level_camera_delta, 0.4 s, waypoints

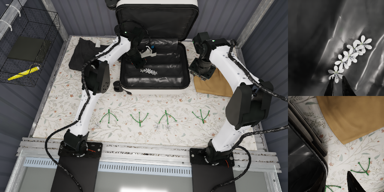R 268 704 483, 11 98 17, 82 0 -57, 34. L -7 803 611, 34 94 2, 44 -14 -89, 14. Camera 862, 0 88 47, 100 0 0

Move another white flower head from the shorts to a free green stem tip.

R549510572507527499500 L501492502504500498505
